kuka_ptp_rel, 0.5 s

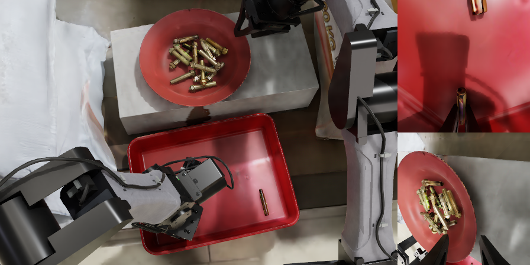R joints 5 137 123 -71 -30 -5, 473 -133 171, 1 51 -86, 19 -85 -49, 38. L joints -59 112 45 -23 1 -35, 139 37 17, -2 2 -100, -41 -91 -1, 8. Camera 1 -13 907, 34 -1 -94, -7 -100 -1

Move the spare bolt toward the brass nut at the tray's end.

R: GRIP(38.9)
L: PTP_REL {A1 0.40, A2 -0.47, A3 -0.53, A4 0.44, A5 0.31, A6 0.49}
L: GRIP(21.9)
